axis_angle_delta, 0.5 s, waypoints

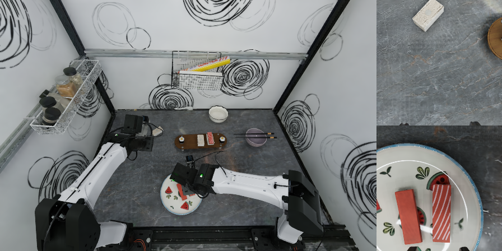R 192 41 98, 32 12 -94, 21 -98 -5, 36. L 360 249 175, 56 -7 -83, -14 -99 -1, 49. Camera -57 67 800, 64 -2 -77, -1 -100 1

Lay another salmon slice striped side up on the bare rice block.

right position: 0.1 -0.3 -0.3; rotation: -0.86 -0.32 -0.39 1.7; gripper: 3.6
left position: -0.4 0.0 0.7; rotation: -0.52 -0.78 -0.33 1.0; gripper: 5.0
